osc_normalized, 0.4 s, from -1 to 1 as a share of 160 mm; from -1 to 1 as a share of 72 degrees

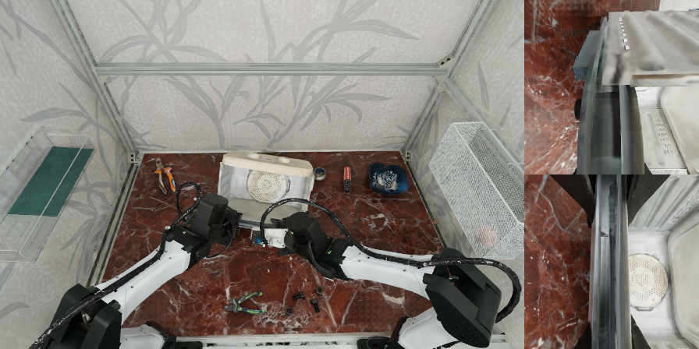R 308 11 154, 70 50 -51, 65 -15 75, 23. L 328 113 156, 65 -40 -64, 65 -14 75, 23. Camera -119 48 904, 64 -1 -77, -1 -100 0

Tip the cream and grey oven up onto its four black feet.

[-0.001, -0.002, -0.002, -0.003, 0.000, 0.001, 0.57, -0.004, 0.002, -0.008, 0.001, 0.002, 0.000, 0.58]
